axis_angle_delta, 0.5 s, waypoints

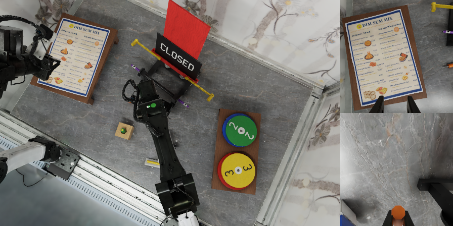R 332 -8 84, 18 -3 -98, 98 -3 18, 13. L 300 362 273, 50 1 -86, -4 -100 -4, 29. Camera 203 -118 1022, 16 9 -98, 46 -89 -1

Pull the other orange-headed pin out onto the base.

right position: -2.4 0.3 -4.0; rotation: -0.77 0.39 0.50 20.5; gripper: 0.0
left position: -0.1 0.8 1.9; rotation: -0.37 -0.72 0.59 6.1; gripper: 3.0
